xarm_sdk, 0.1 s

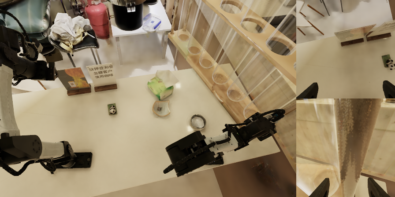R 118 -586 158, 43 -87 -25, -90 -44 1, 56. L 273 358 304, 47 1 -88, 0 -100 -1, 94. Camera -160 -30 841, 51 -3 -86, -3 -100 2
right.set_servo_cartesian([117.7, -585.7, 157.7, 177.8, -75.5, -61.6])
right.set_gripper_position(507)
left.set_servo_cartesian([273.3, 357.9, 304.3, -179.2, -28.0, -0.4])
left.set_gripper_position(850)

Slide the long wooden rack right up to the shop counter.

right.set_servo_cartesian([117.1, -586.7, 156.7, 180.5, -75.5, -65.2])
right.set_gripper_position(418)
left.set_servo_cartesian([273.3, 357.9, 304.4, -179.2, -28.0, -0.4])
